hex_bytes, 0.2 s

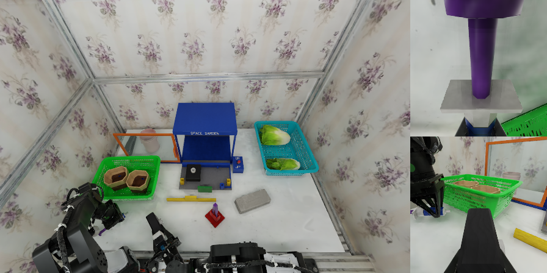R -209 772 178, -59 1 81, 81 -3 59, 35. L -399 811 241, 13 98 11, -66 0 75, 22. Camera 860, -2 75 66, 100 3 0

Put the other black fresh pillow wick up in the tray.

7FB802800800800800BF8800800800800800800D94
